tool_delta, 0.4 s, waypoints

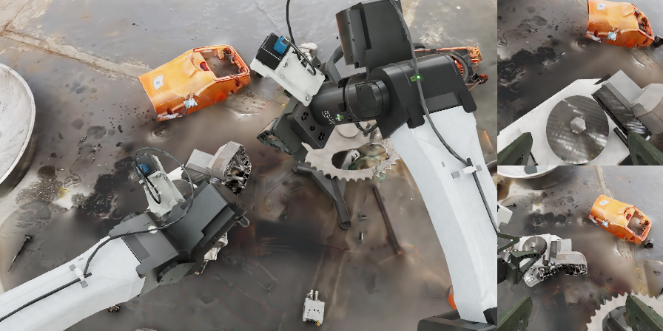R 45 508 352, -62 71 33, 47 0 88, 91. L -122 660 280, -20 68 70, 87 -20 44, 92. Camera 800, 0 88 47, 100 0 0

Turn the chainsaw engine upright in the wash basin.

R500500500500500500502 L497496524500498502501
